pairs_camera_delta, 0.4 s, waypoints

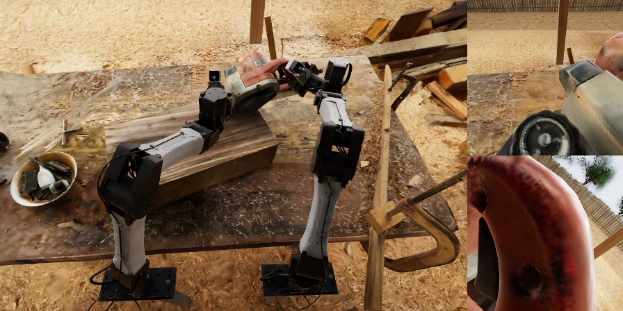R 194 -297 923, -67 -52 53, 53 -83 -15, 50. L -55 -213 866, 0 -70 71, 100 2 1, 50. Camera 826, -1 -54 -84

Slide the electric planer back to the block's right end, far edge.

R: position x=+23 y=-18 z=-21 rotation rx=+6.1 ry=+3.3 rz=+0.6 grip=-39 | L: position x=+36 y=+8 z=+9 rotation rx=-1.8 ry=+3.8 rz=+5.2 grip=-6
